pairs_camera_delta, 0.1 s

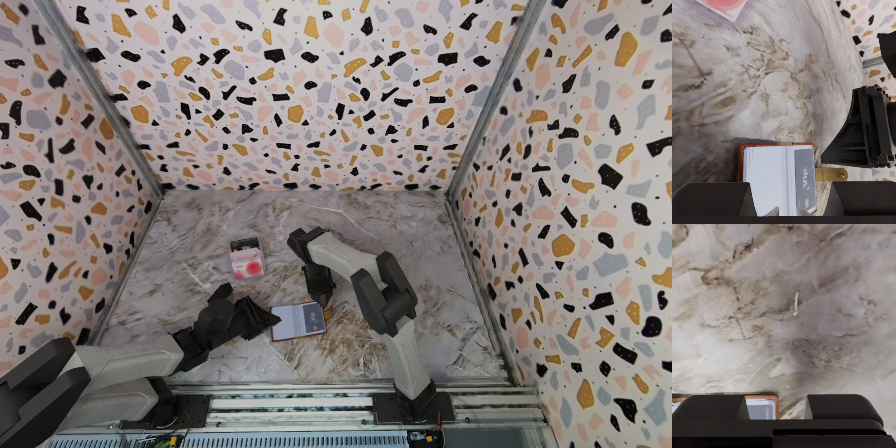R -37 236 895, 4 64 77, 98 -19 11, 12. L -167 272 837, 57 -16 80, 60 -58 -55, 15. Camera 870, 2 -64 -77

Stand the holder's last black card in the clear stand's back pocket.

R: position x=+0 y=+0 z=+0 rotation rx=+0.0 ry=-0.1 rz=+0.0 grip=-1 | L: position x=+8 y=-6 z=+5 rotation rx=+2.3 ry=-0.9 rz=-4.3 grip=+1
